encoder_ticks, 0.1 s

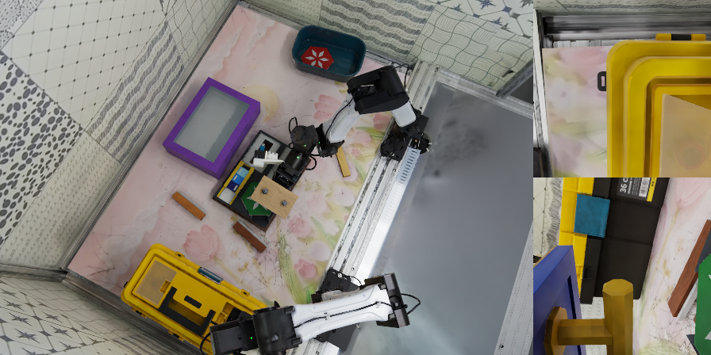R joints 43 119 46 63 -41 71, 274 100 108, 10 99 -12, 19 -14 -97, 11. L joints 38 70 77 -84 -11 -49, 153 471 233, 6 27 -96, 100 -3 5, 87. Camera 158 376 1189, 14 -28 -95, -89 -45 0
2534,3397,2569,2768,1582,2855,11,2483,2844,2927,1095,1922,1496,87

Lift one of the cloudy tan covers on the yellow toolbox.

2534,3397,2569,2769,1582,2855,0,2517,2819,2923,1064,1934,1547,88
